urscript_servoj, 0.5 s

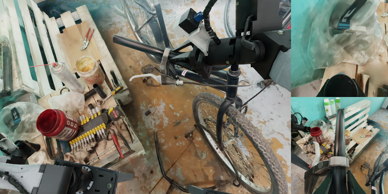R joints 16 92 69 -28 -52 -46, 337 3 455, 15 87 -47, 99 -16 2, 25. L joints 93 145 39 55 28 29, 62 603 98, 44 58 -68, 80 -60 1, 35. Camera 58 2 827, 38 14 -91, 18 -98 -8
servoj([0.2723, 1.5997, 1.1972, -0.4897, -0.9133, -0.8008]) # right
rq_move(188) # right
servoj([1.6150, 2.5263, 0.6862, 0.9588, 0.4905, 0.5070]) # left
rq_move(158) # left

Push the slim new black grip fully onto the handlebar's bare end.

servoj([0.2715, 1.6008, 1.2004, -0.4999, -0.9171, -0.7792]) # right
rq_move(255) # right
servoj([1.6039, 2.1806, 0.6818, 0.5294, 0.5120, 0.5260]) # left
rq_move(255) # left
